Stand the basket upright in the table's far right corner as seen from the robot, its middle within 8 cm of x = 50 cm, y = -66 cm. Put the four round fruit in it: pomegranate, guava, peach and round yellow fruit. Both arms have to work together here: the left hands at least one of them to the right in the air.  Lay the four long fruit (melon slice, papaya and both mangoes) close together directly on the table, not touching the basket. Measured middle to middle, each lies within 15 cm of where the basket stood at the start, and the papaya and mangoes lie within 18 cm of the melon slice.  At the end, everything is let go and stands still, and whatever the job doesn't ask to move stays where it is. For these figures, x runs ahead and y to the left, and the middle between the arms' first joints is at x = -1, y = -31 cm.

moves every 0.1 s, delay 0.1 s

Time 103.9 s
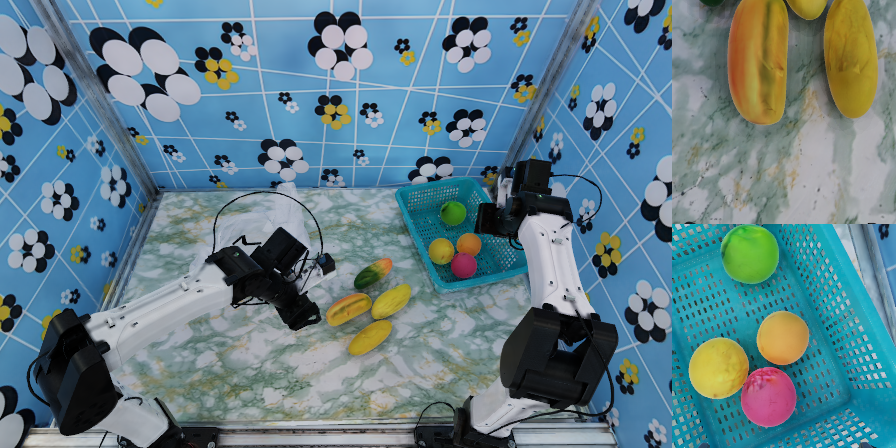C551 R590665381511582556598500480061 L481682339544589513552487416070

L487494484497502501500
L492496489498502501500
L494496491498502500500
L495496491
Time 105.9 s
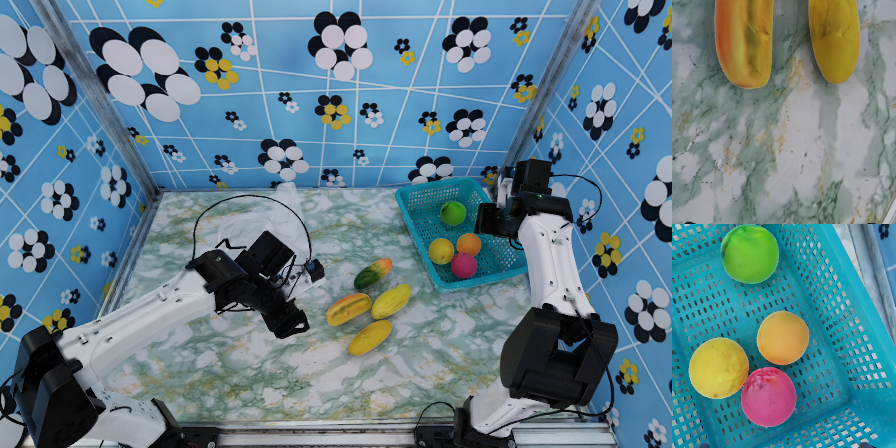C551 R590665381511582556598500480061 L477680334543590510551485415070

hold
hold
hold
hold
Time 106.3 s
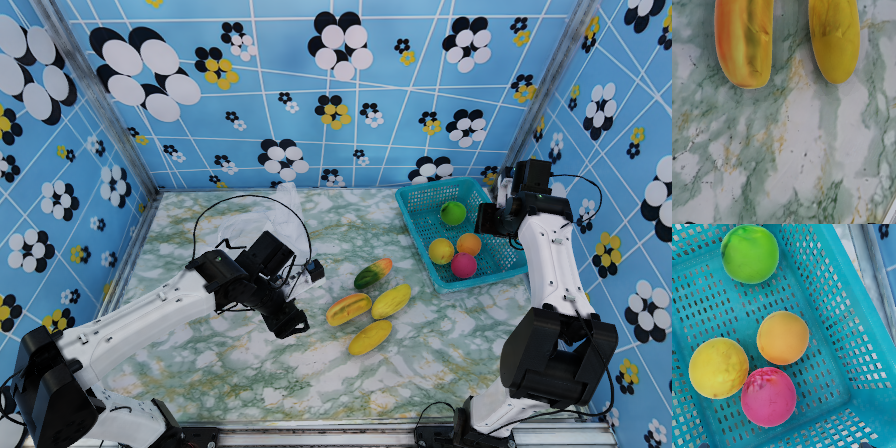C551 R590665381511582556598500480061 L477680334543590510551485415070

done
